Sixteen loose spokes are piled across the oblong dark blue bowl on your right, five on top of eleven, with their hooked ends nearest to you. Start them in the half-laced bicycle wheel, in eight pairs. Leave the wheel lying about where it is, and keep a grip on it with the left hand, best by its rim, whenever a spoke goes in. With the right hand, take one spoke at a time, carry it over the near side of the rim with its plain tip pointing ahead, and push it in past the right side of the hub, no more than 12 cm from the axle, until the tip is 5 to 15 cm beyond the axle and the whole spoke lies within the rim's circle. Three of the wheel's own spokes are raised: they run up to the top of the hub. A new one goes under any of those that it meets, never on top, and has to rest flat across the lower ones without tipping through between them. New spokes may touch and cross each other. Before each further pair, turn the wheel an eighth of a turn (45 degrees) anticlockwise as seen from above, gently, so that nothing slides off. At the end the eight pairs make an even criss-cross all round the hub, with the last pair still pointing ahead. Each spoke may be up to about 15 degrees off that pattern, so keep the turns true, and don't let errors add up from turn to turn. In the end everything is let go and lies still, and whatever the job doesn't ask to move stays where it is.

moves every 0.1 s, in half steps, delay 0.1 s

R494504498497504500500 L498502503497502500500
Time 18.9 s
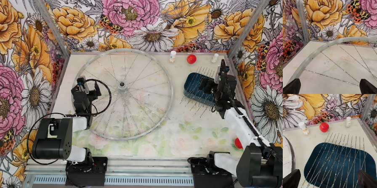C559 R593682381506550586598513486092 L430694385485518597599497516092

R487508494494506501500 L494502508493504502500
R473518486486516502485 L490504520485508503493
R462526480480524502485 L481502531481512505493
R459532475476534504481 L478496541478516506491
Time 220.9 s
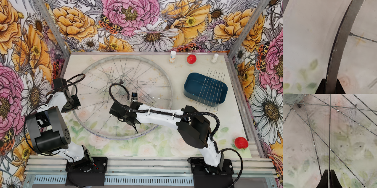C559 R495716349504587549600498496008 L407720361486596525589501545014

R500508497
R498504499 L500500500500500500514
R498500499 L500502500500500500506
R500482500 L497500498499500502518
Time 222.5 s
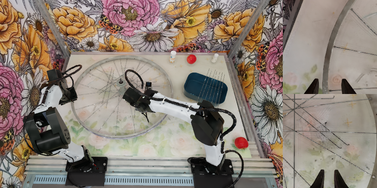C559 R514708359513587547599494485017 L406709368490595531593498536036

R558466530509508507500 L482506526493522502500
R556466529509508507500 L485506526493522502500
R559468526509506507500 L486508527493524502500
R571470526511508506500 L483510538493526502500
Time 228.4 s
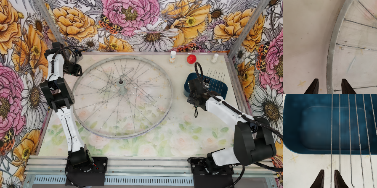C559 R582709368526584549590498456017 L407716416518595526593492464036

L500494500
L500496500
hold
hold
hold
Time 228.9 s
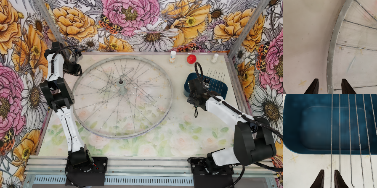C559 R582709368526584549590498456017 L407715417518595527593493464036

hold
R501506498 L502508501
R502510497 L500518503499502502500
R502514497 L502528501
R502514501 L500536500
R499510507 L502542497
R499510512 L501538498
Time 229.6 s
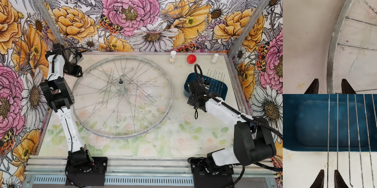C559 R583712366526584547590496456017 L407719416518595526593492464036

R499510512 L500530503
R500512510 L498522506
R498514509 L498518509504502501495
R498514509 L498516506504502501495
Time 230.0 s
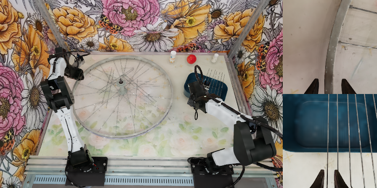C559 R583713366526584548590497456017 L407725415518595525593492464035

R497512510 L499514504503502500492
R497512508 L502514501500502500492
R497512508 L500508503502502501492
R498512506 L502506501500502500492
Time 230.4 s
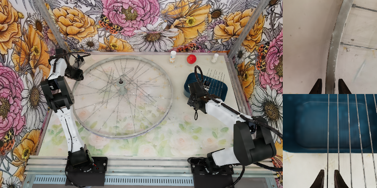C559 R583714367526583549590498456017 L407726415517595526593493464025

R498510506 L500506500500502500492
R498510506 L501506498500502500493
R499510504 L501504498
R499506504 L501504498
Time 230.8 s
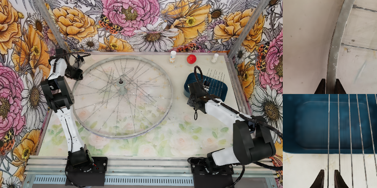C559 R583714367526583549590498456017 L407726416517595526593493464015

hold
hold
hold
R497500500500500500495 L500500500500500500495
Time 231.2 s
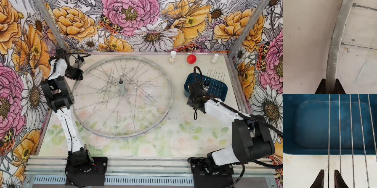C559 R583715367526583549590498456017 L407727416517595526593493463015

R498500499500500500495 L500500500500500500495
R500500500500500500493 L499500502500500500495
R500500500500500500495 L502500501500500500495
R498500499500500500495 L502500501500500500495
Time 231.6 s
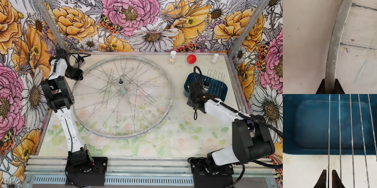C559 R583715367526583549590498456008 L407727415518595526593493463013

R500498500500500500495 L500500500500500500506
R500498500
hold
hold
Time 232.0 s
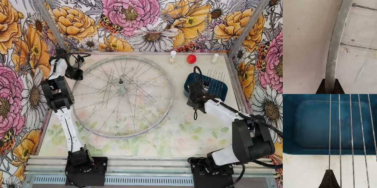C559 R583715367526583549590498456001 L407727416518595526593493464013

hold
R500488500500500500506
R498476499
R493458487
R487444477
R486442476
R484446475
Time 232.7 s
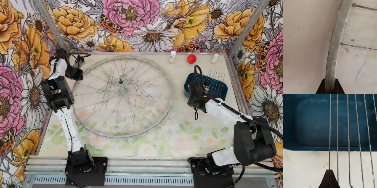C559 R582712365526584547590497457001 L407727416518595526593493464013

R487456474
R491464475
R493464479503504500500
R494464485504506501500
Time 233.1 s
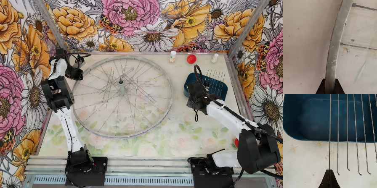C559 R580708361525585547591497458001 L407727416518595526593493464013

R494464488507506501500
R493464489507504501500
R494464488507504501500
R496466492506504499500
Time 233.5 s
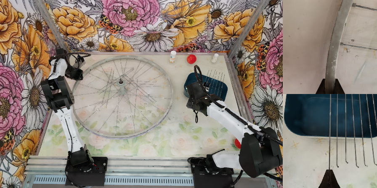C559 R579706359525585546590497457001 L407727416518595526593493464013

R498470496506504499500
R499474502507504501500
R500476503507504501500
R500476503508504499500
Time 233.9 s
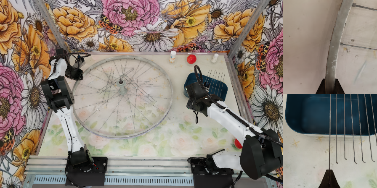C559 R579705358525585546590496457001 L407727416518595526593493464013

R500476503508504499500
R499478504507502501500
R499486504
R500494503
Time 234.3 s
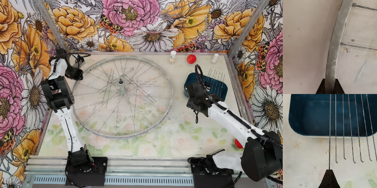C559 R578702358526584548590498456001 L407727416518595526593493464013

hold
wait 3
R485500490498496499500
R469500481497494500500
R445500467496488499500
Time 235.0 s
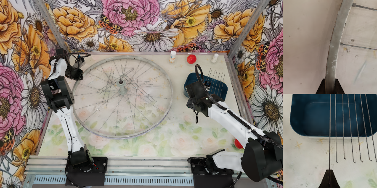C559 R577702358526584549590498457001 L407727416518595526593493464013

R434498458494486501500
R436496455494488501500
R439496452494490501500
R440496450496490499500
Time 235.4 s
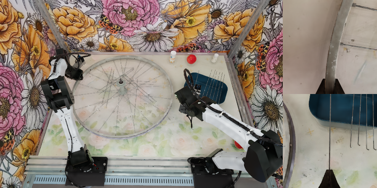C559 R566701352520585549594497466001 L407727416518595526593493464013

R441500451496492499500
R441502451494492498500
R441504451492492497500
R440508450491492495500
